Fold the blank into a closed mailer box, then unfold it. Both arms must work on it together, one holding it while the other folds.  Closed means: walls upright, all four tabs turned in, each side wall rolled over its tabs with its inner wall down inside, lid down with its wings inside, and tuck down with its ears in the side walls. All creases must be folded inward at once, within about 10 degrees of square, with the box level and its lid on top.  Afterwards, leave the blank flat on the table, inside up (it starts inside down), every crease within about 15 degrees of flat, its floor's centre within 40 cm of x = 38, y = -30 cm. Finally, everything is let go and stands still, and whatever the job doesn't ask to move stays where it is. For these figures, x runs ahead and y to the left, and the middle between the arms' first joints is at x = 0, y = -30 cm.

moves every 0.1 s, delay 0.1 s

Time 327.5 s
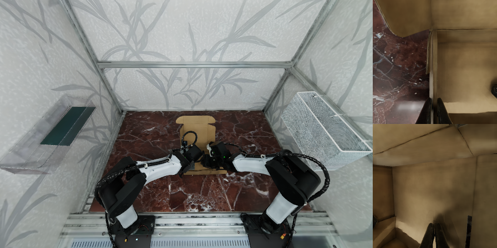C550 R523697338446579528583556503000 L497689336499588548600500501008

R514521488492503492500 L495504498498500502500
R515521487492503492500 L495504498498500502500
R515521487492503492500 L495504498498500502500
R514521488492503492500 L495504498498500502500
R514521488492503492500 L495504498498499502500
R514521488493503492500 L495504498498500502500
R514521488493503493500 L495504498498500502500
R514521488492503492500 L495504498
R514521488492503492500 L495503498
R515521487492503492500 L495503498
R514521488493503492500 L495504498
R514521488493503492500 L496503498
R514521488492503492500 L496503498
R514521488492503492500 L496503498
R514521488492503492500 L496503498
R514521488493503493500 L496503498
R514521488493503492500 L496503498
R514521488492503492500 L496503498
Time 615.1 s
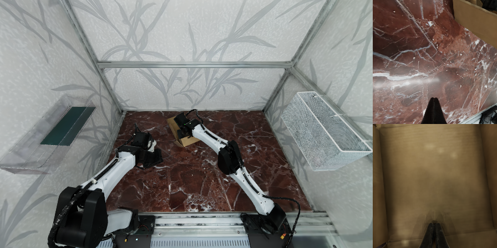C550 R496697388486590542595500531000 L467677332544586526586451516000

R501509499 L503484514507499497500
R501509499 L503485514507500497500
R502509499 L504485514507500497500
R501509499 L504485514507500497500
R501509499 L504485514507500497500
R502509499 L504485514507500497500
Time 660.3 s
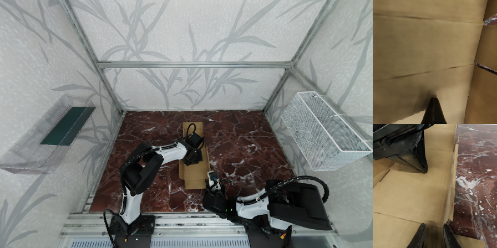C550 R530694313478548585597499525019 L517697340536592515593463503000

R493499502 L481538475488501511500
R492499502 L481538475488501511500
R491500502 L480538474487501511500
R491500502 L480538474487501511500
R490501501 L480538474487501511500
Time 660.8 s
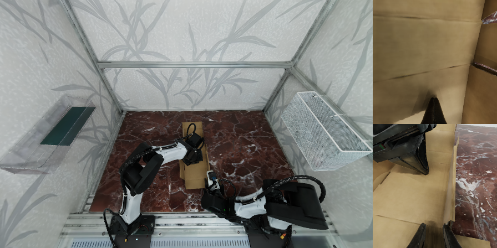C550 R529694314480547586597498524019 L517697341536592515593463503000

R490501501 L480538474487501511500
R492501501 L479538473487501511500
R494500501 L479538473487501512500
R495499500 L479538473487501512500
R495499500 L479538473487501512500
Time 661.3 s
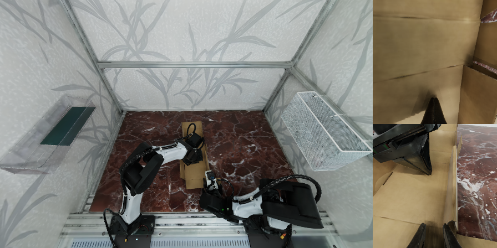C550 R527694314480547586597498524019 L517697341537592516593463503000

R496499500 L479538472487501511500
R495499500 L479538472487501511500
R496499500 L479538472486501511500
R496499500 L479538472487501512500
R495499500 L479538472487501512500
R496499500 L479538473487501512500
R495499500 L479538472486501511500
R495499500 L479538472486501511500
R495499500 L479538472487501511500
R496499500 L479538473487501512500
R496499500 L479538472487501512500
R496499500 L479538472487501512500
R495499500 L479538472487501511500
R496499500 L479538472486501511500
R496499500 L479538472486501511500
R497502498 L479538472487501512500
R499505496498497499500 L479538472487501512500
R499506495497497499500 L479538472487501512500
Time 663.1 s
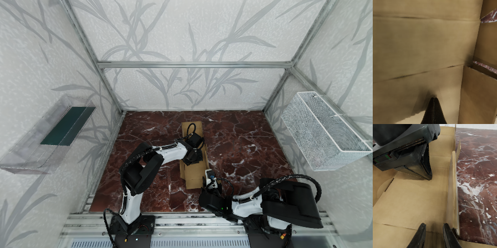C550 R526693316480545587598501522019 L518697341537592516593463503000

R499507495497497498500 L479538472486501511500
R500507494497497498500 L479538472486501511500
R500508494497497498500 L479538472487501511500
R501506486497498497500 L479538472487501512500
R501506479496500497500 L479538472487501512500
R502506479496500497500 L479538472487501512500
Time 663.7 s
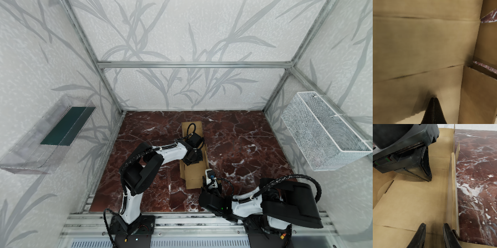C550 R526692316481544588598501521019 L518697341537592516593463503000

R508508484495501497489 L479538472487501511500
R517509490495503497489 L479538472486501511500
R515509492495502497494 L479538472486501511500
R515509492495502497491 L479538472487501512500
R514509492494502497492 L479538472487501512500
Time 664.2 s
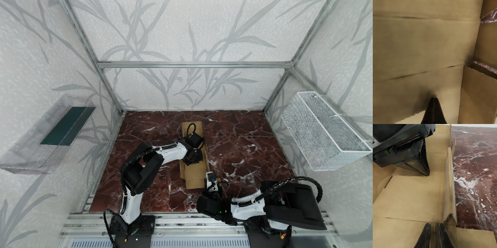C550 R527693313484546587599501517004 L518697341537592516593463503000

R515509492494502497500 L479538472487501512500
R513508493495501497500 L479538472487501511500
R511508496496500497500 L479538472486501511500
R510509498496499497500 L479538472486501511500
R510509499496498497500 L479538472487501512500
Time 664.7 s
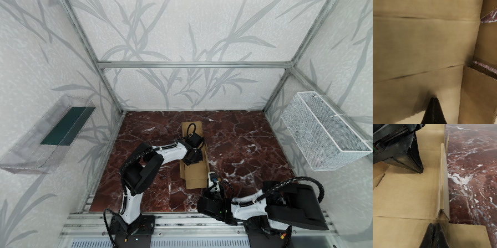C550 R530694312487548587599501514000 L518697341537592516593463503000

R509509497496498497500 L479538472487501512500
R506509495496497497500 L479538472487501512500
R503508493496496497500 L479538472486501511500
R504508493496496497500 L479538472486501511500
R505509493495496497500 L479538472487501511500
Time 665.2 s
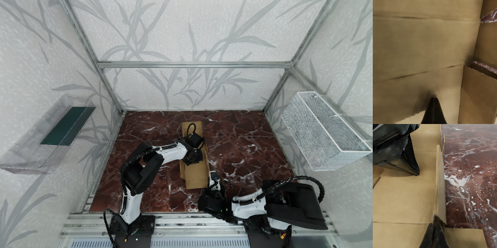C550 R531694314488547588599502512000 L518697341537592516593463503000

R505509492495496497500 L479538473487501512500
R505509492495497497500 L479538472487501512500
R504509492495497497500 L479538472487501512500
R504509492495496497500 L479538472487501511500
R504509492495496497500 L479538472486501511500
R504509492495496497500 L479538472486501511500
R504509492495496497500 L479538472487501512500
R504509492495497497500 L479538472487501512500
R504509492495497497500 L479538472487501512500
R504509492495496497500 L479538472486501511500
R504509492495496497500 L479538472486501511500
R504509492495496497500 L479538472487501511500
R504509492495497497500 L479538472487501512500
R504509492495497497500 L479538472487501512500
R504509492495496497500 L479538472487501512500
R504509492495496497500 L479538472487501511500
R504509492495496497500 L479538472486501511500
R504509492495496497500 L479538472486501511500
R504509492495497497500 L479538472487501512500
R504509492495496497500 L479538472487501512500
R504509492495496497500 L479538472487501512500
R504509492495497497500 L479538472486501511500
R504509492495497497500 L479538472486501511500
R504509492495497497500 L479538472487501512500
R504509492495496497500 L479538472487501512500
R504509492495496497500 L479538472487501512500
R505508493495497497500 L479538472486501511500
R504508493496497497500 L479538472486501511500
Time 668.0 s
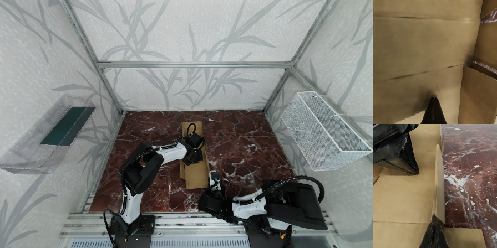C550 R532694314489547587599501512000 L518697341537592516593463503000

R503507493496497498500 L479538472486501512500
R503507493496497498500 L479538472487501512500
R503507494496497498500 L479538472487501512500
R503507494496497498500 L479538472487501512500
R503508494496497497500 L479538472486501511500
R503507494496497498500 L479538472486501511500
R503507494496497498500 L479538472486501511500
R503507494496497498500 L479538472487501512500
R503507493496497498500 L479538472487501512500
R503507493496497498500 L479538473487501512500
R502506495496498498500 L479538472487501512500
R502506495496498498500 L479538472486501511500
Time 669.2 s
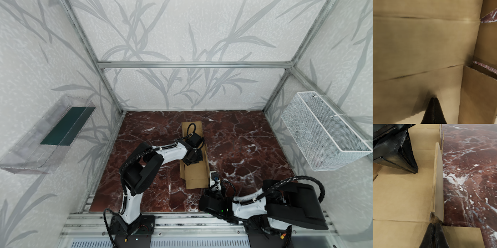C550 R532695314489548587599501513000 L518697341537592516593463503000

R501505495497498498500 L479538472486501511500
R501504495497498499500 L479538472486501511500
R500504496497498499500 L479538472487501512500
R501504496497498499500 L479538472487501512500
R500505498497498499500 L479538472487501512500
R500506501497498499500 L479538472487501512500
R499506504498497499500 L479538472486501511500
R498505507498497499500 L479538472486501511500
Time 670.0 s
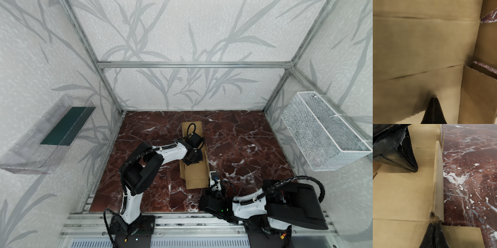C550 R532695313489549587599500513000 L518697341537592516593463503000

R498506508499496499500 L479538472486501511500
R497507508499495498500 L479538472487501512500
R493507507500494498500 L479538472487501512500
R487505505501494499500 L479538472487501512500
R482504504501493499500 L479538472486501512500
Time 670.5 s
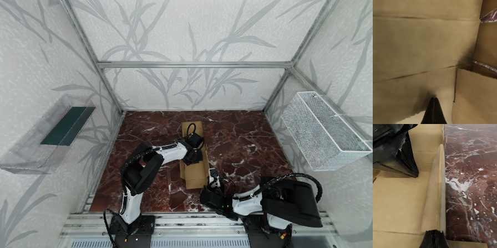C550 R531695318487548587599500515000 L518697341537592516593462503000

R480502503501493500500 L479538472486501512500
R479500503501494501500 L479538472486501512500
R483496502501496502500 L479538472486501512500
R488493501501498502500 L479538472487501512500
R493491501500500502500 L479538472487501512500
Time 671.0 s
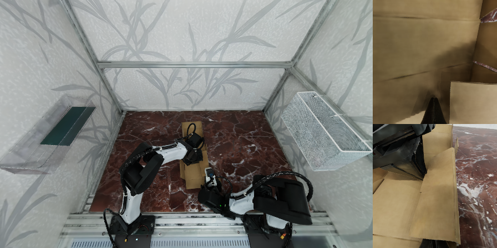C550 R527695319484545588598498519000 L518697341537592516593463503000

R494488501501501501500 L479538472486501512500
R495489501 L479538472486501511500
R497492500 L479538472486501511500
R499495500 L479538472487501512500
R499496500 L479538472487501512500
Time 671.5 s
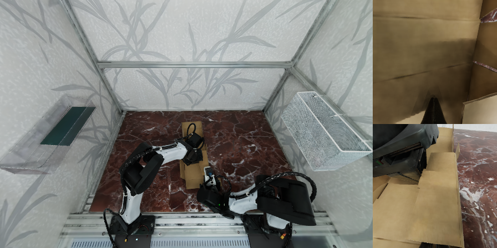C550 R526693320484545588598498519000 L518697341537592516593462503000

R498496500 L479538472487501512500
R498496500 L479538472486501511500
R498496500 L479538472486501511500
R498496500 L479538472487501512500
R498496500 L479538472487501512500
R498496500 L479538472487501512500
R498496500 L479538472486501512500
R498496500 L479538472486501511500
R498496500 L479538472486501511500
R498496500 L479538472487501512500
R498496500 L479538472487501512500
R498496500 L479538472487501512500
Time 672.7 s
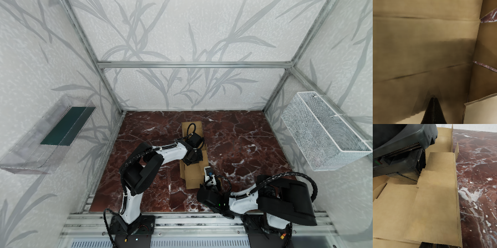C550 R526693320484545588598498519000 L518697341537592516593462503000

R498497500 L479538472486501512500
R497497500 L479538472486501511500
R497497500 L479538472486501511500
R497497500 L479538472487501512500
R497497500 L479538472487501512500
R497497500 L479538472487501512500
R497497500 L479538472486501512500
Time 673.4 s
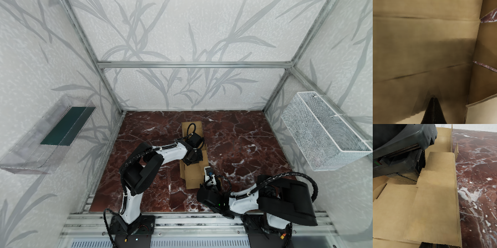C550 R526693320485545588598498518000 L518697341537592516593462503000

R498497500 L479538472486501511500
R498498500 L479538472486501511500
R499498500 L479538472487501512500
R499498500 L479538472487501512500
L479538472487501512500
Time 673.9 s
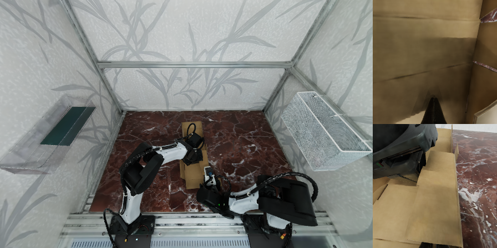C550 R526692320485545588598498518000 L518697341537592516593462503000

L479538472486501512500
L479538472486501511500
L479538472486501511500
L479538472487501512500
L479538472487501512500
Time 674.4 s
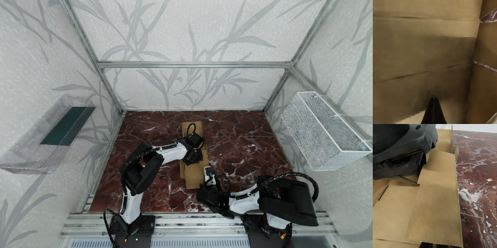C550 R526692320484545588598499518000 L518697341537592516593462503000

L479538472487501512500
L479538472487501512500
R507501501499505500500 L479538472486501511500
R514501501498510500500 L479538472486501511500
R522502502497514500500 L479538472486501511500
R528504502496517499500 L479538472487501512500
R533506502496517497500 L479538472487501512500
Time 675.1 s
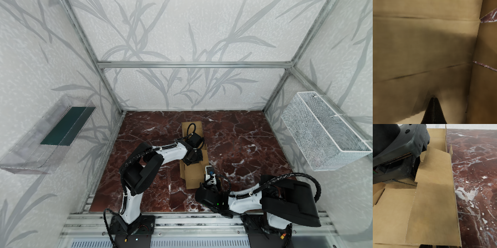C550 R527691320490546588599502511000 L518697341537592516593462503000

R536509502496516496500 L479538472487501512500
R540511502495515495500 L479538472487501512500
R540511502495514495500 L479538472486501511500
R538508502495513496500 L479538472486501511500
R536506502495511496500 L479538472486501512500
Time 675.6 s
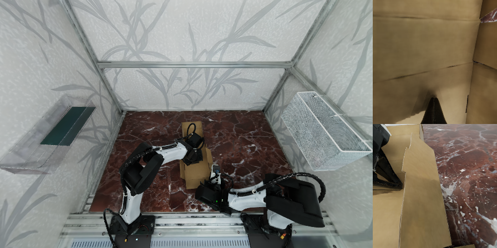C550 R536692321503549587600504494000 L518697341537592516593462503000

R537507501495510495500 L479538472487501512500
R538509499494508494500 L479538472487501512500
R537514496493506493500 L479538472487501512500
R535517495493505493500 L479538472486501512500
R532519495492504493500 L479538472486501511500
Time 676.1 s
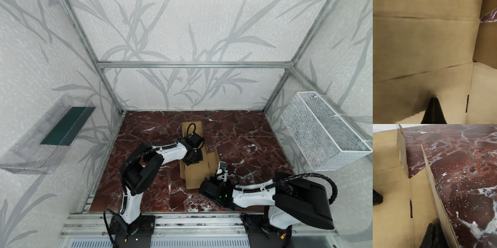C550 R544690323512550586598506482000 L518697341537592516593462503000

R530520494492503494500 L479538472486501511500
R525521494493502495500 L479538472487501512500
R521522494494501494500 L478538472487501512500
R516524491492500494500 L478538472487501512500
R512526489489498494500 L478538472487501512500
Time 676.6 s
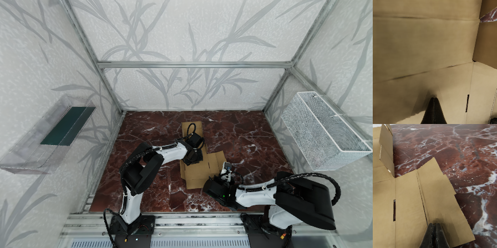C550 R550693324515552584598506479000 L518697341537592515592462503000

R512524489489498494500 L478538472487501512500
R512522490490498494500 L478538472487501512500
R509505491491498494500 L478538472486501512500
R506488491492496495500 L478538472487501512500
R503480490490491495500 L478538472487501512500
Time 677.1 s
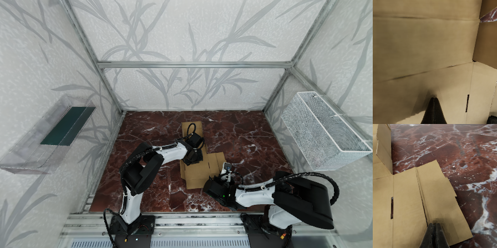C550 R550694323515554583598506479000 L518697341537592515592462503000

R500480491489487495500 L478538472487501512500
R501489489486484492500 L478538472487501512500
R501495488484482490500 L478538472487501512500
R502502490486485491500 L478538472487501512500
R502508491489489492500 L478538472487501512500
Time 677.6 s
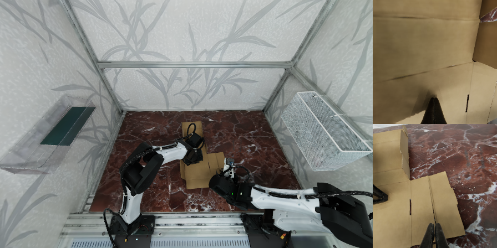C550 R548681322502558581599507492000 L518697341537592515592462503000

R503515492491493492500 L478538472487501512500
R504516492492495492500 L478538472487501512500
R504514493493497494500 L478538472487501512500
R504514494493497494500 L478538472487501512500
R504513495494498495500 L478538472487501512500
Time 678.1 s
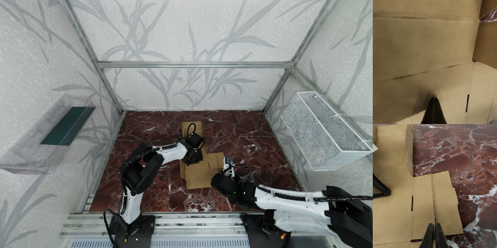C550 R548680321500561579600504497000 L518697341537592515592462503000

R503513495494498495500 L478538472487501512500
R503513495494498496500 L478538472486501512500
R503513495494498496500 L478538472487501512500
R503512495494498496500 L478538472487501512500
R503512495494498496500 L478538472487501512500
R503512495494498496500 L478538472487501512500
R503512495494498496500 L478538472486501512500
R503512495494498496500 L478538472487501512500
R503511496495498496500 L478538472487501512500
R503508497497499497500 L478538472487501512500
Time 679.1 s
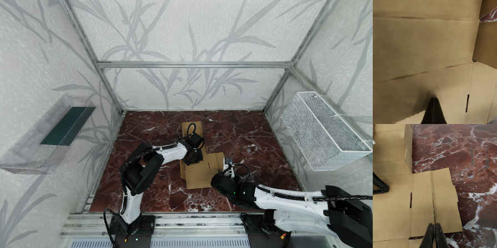C550 R548682320500563577600502499000 L518697341537592515592462503000

R502504498 L478538472487501512500
R502503499 L478538472487501512500
R501503499 L478538472487501512500
R501503499 L478538472487501512500
R501503499 L478538472486501512500
R501502499 L478538472486501512500
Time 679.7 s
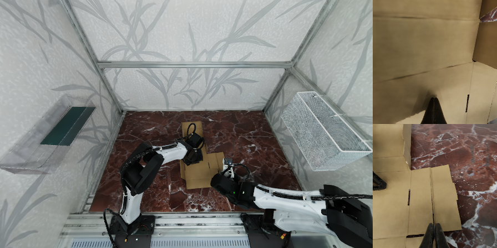C550 R548683320500564576600501499000 L518697341537592515592462503000

R501502499 L478538472487501512500
R501502499 L478538472487501512500
R499500502497492499500 L484525479490500509500
R498498504495485498500 L490513485493500506500
R497497504496486499500 L490512485493500506500
R493496504495481499500 L495500492496500503500
R491498503494478498500 L501488499499500500500
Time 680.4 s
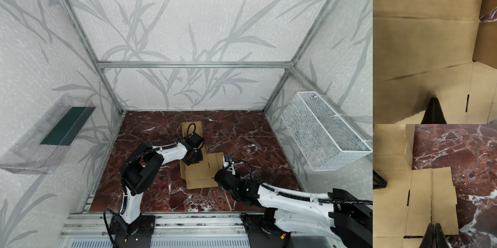C550 R549682322495568573600499508000 L518697341537592515592462503000

R493498502495481499500 L501488499
R490496502495479500500 L501477499
R487495503494475500500 L501466500
R487494505493473500500 L503454501
R484489506493470501500 L504446503503500498500
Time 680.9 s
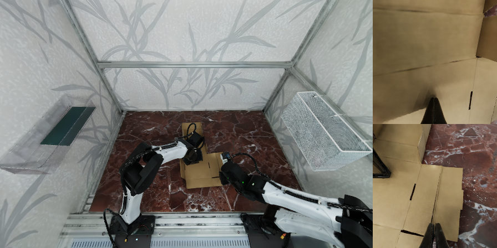C550 R549683324483575564596497529000 L517695340534593512594465504000

R482489503496476502500 L497453490509498501500
R485492499498483502500 L488467475515496505500
R488498495499489501500 L486480474513496506500
R492498496499493501500 L484486476516494507500
R494497498500496501500 L484486482519492507500
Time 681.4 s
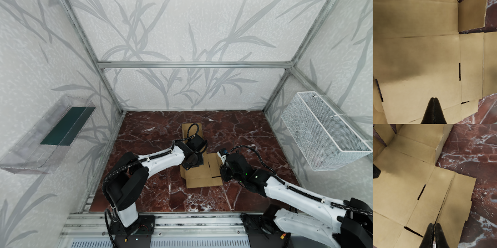C550 R546681325471578556588500547000 L515684331531593521595469499000

R494497500501497502500 L483488488517492505500
R495496501501498502500 L485483486520492505500
R494496501501498502500 L485481486523490505500
R495496501 L485484489519491504500
R481497507494502504500 L490489489520492505500
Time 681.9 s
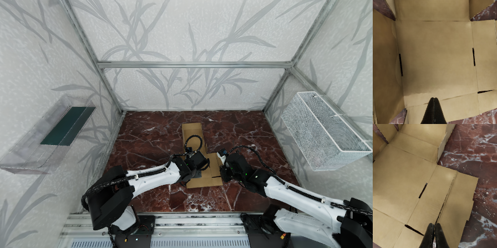C550 R546681325470578555588499548000 L509684319520590539598480498000

R468499513487506507500 L493494493523492507500
R470498512489505507500 L493496497519493506500
R467499511487507509500 L495497493520494507500
R466501509483509510500 L494499494523492508500
R470501508486508508500 L494500496519493507500
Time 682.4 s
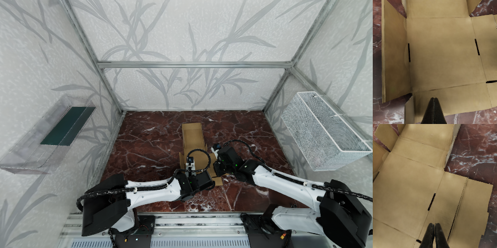C550 R538682330470584546590508542000 L507684312511582556599489496000

R467502508484509509500 L493503492520494509500
R466502506481510509500 L491501492523493509500
R471502506484508507500 L491499495519493507500
R469503506483508508500 L491497499513495505500
R468505504480509508500 L490491508509494501500
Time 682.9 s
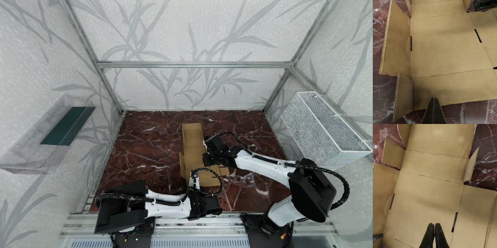C550 R526682336468588535593522530000 L508689304503571571600501495000

R473503503484508506500 L491491509507495501500
R470504505482509507500 L493493507506496501500
R469505504479510507500 L493494507505497502500
R473504504483508506500 L494494506504498502500
R485515498488505504500 L494495505504498502500
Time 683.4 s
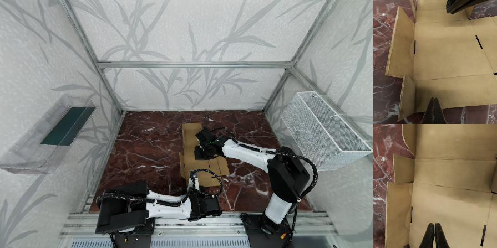C550 R513683342464591520593534514000 L507688305501567574600500499000

R498524490492503502500 L494495505504498502500
R499531492495501501500 L494495505504498502500
R499538494496501501500 L494495505503498502500
R498531497 L494495505503498502500
R496522499 L494496505503498502500
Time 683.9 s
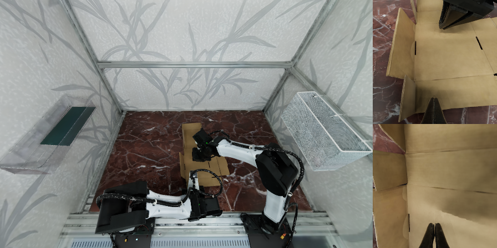C550 R512692340464592514593535508000 L507687305501567575600500499000

R495514500 L495496504503498502500
R495513500 L495496504503498502500
R500516496498500500500 L495496504502498502500
R505519493496500498500 L496496504
R508520491496501496500 L497496504
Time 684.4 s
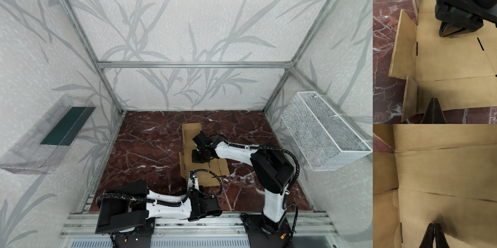C550 R512696341463592515593536508000 L507687306500566575600501500000

R511521489495501495500 L497496504
R513524487494501494500 L497496504
R516528485493501492500 L498496504
R519532483492501491500 L498496504
R522536481491502489500 L498496504
R522536481491502489500 L497502504505497501500
R521536481491501489500 L497508504507495501500
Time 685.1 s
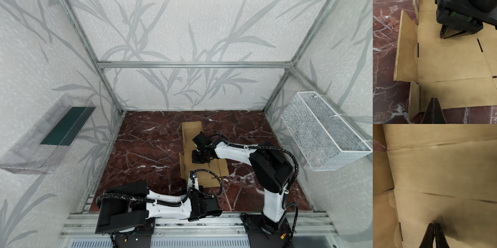C550 R512697341464592514593535507000 L506687306499566575600501500000

R521535481492501489500 L497514503509493501500
R521535482492501489500 L498516502510493500500
R521535482492502489500 L494509501508493498500
R521535482492502489500 L490502501506493497500
R522535482492502489500 L484498502504493497500
